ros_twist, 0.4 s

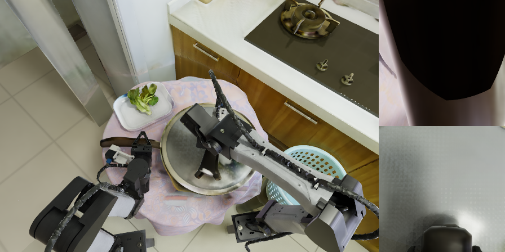R 266 -119 162, 41 -14 -90, -32 -95 0, 45. L 332 116 94, 97 -7 -22, 20 -17 96, 35. Camera 2 -6 843, 42 -5 -91, -15 -99 -1

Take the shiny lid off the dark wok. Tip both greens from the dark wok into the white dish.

right_twist: {linear: {x: 0.001, y: 0.001, z: 0.000}, angular: {x: 0.01, y: -0.01, z: 0.00}}
right_gripper: {position: 0.080}
left_twist: {linear: {x: 0.002, y: 0.003, z: -0.002}, angular: {x: -0.01, y: -0.02, z: 0.03}}
left_gripper: {position: 0.074}
